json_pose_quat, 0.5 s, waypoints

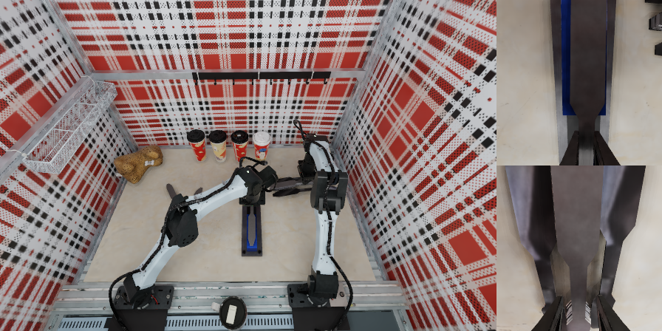R 470 -335 56, -3 2 -100, -100 -9 3, 33. L 337 -83 86, 28 0 -96, -3 -100 -1, 14. Camera -131 -67 883, 64 0 -76, -1 -100 -1
{"right": {"position": [0.470, -0.335, 0.056], "rotation": [0.002, 0.740, -0.673, -0.020], "gripper": 0.033}, "left": {"position": [0.337, -0.083, 0.086], "rotation": [0.001, -0.990, 0.014, -0.142], "gripper": 0.014}}

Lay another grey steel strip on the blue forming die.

{"right": {"position": [0.468, -0.329, 0.102], "rotation": [-0.007, 0.774, -0.633, -0.008], "gripper": 0.038}, "left": {"position": [0.337, -0.079, 0.081], "rotation": [0.015, -0.990, 0.007, -0.142], "gripper": 0.000}}
